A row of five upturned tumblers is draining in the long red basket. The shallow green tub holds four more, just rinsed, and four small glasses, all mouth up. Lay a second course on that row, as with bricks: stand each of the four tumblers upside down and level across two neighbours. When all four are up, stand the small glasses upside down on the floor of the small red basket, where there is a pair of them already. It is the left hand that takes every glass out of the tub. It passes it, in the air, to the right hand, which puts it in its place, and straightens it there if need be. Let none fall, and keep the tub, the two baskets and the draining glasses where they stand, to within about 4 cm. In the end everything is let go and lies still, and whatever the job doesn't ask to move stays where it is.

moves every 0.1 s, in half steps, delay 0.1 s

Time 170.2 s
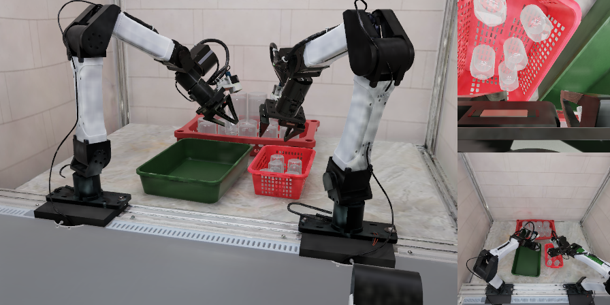C520 R531590534474588539404478484070 L504587548569572493457549576039

R467436532537518557500 L506462508449464507490
R468432533538518556500 L506462508449464507490
R470428532540518557500 L506462508449464507490
R470424532540516557500 L504462507449464507490
R471420533543518557500 L503462506448464509490
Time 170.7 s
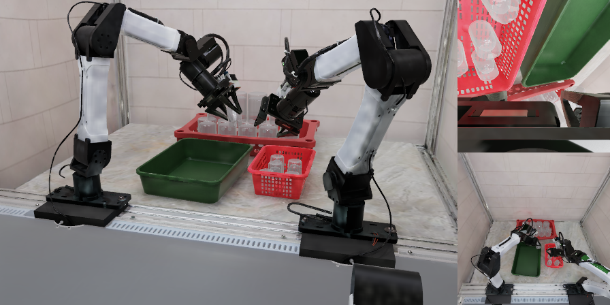C520 R527586535457570557412455488070 L506582550567573486441564548039

R474416533544520555500 L503462506448466509490
R475414532543520557500 L504460507448466509490
R474412530543520557500 L503462506448466509490
R477414530543520557500 L503462503448464509490
R480416530543520557500 L503462503448464509490
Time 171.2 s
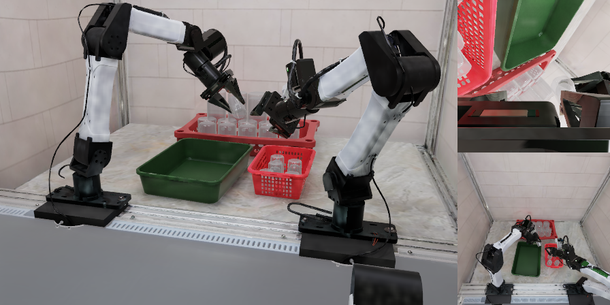C520 R524581538448545573426434489070 L508576551567571479430570515039

R482416527544520558500 L503460503448466509490
R484414526544522558500 L503460506448466509490
R486408520544520555500 L503462506447466510490
R492402517544520555500 L503462503445466509490
R500408514538516544500 L501462501448466509490
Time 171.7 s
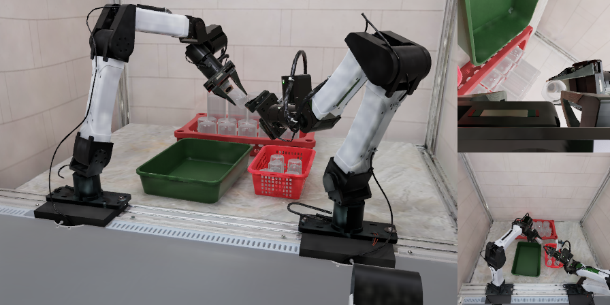C520 R518576542449516584445418483070 L510569553568568472427564477039

R506422508531512535500 L500464500451468508490
R507436504523508525500 L500470500463476507490
R504448498519504518500 L500478500472484504490
R501458499515500514500 L497484500479488502490
R500462497513500510500 L497486500483490503490
